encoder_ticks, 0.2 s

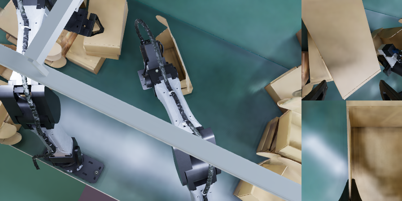R joints 44 127 100 -42 0 0, 369 119 40, 26 23 -94, 69 -72 1, 2. L joints 27 106 106 -80 29 20, 371 327 212, 35 -36 -87, 0 -92 38, 83. Camera 60 -22 1063, 22 10 -97, 43 -90 0
2544,3497,3182,1569,2052,2047,2,2353,3252,3249,1137,2373,2281,83

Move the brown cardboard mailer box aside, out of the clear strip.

2577,3395,3051,1628,2052,2048,0,2353,3252,3249,1137,2373,2281,83
